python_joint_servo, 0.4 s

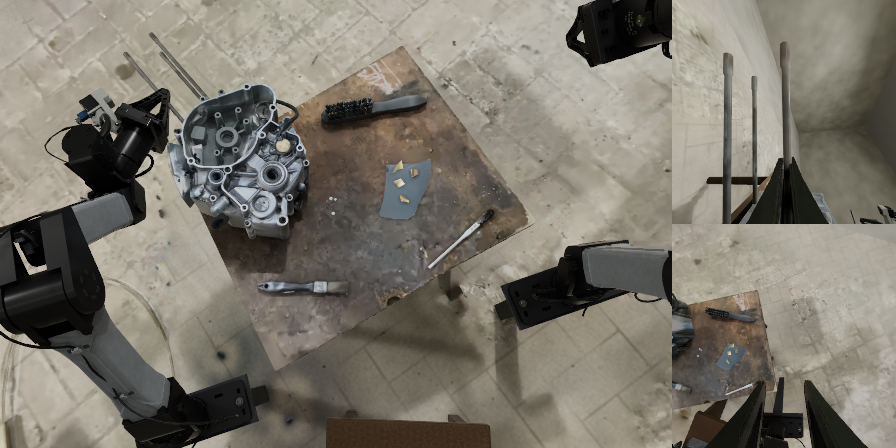R joints -12 76 98 -83 -7 -10, 277 -376 314, 49 2 -87, 1 -100 -1, 40. L joints -2 126 65 52 36 -73, 548 221 113, 77 -62 -14, -1 -23 97, 7. Camera -3 -3 843, 28 1 -96, -31 -94 -10
right.servo_j([-0.202, 1.328, 1.703, -1.441, -0.115, -0.178])
right.gripper.move(0.040)
left.servo_j([-0.035, 2.199, 1.126, 0.901, 0.629, -1.280])
left.gripper.move(0.007)

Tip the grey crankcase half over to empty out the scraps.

left.servo_j([-0.014, 2.266, 1.136, 0.968, 0.677, -1.374])
left.gripper.move(0.000)
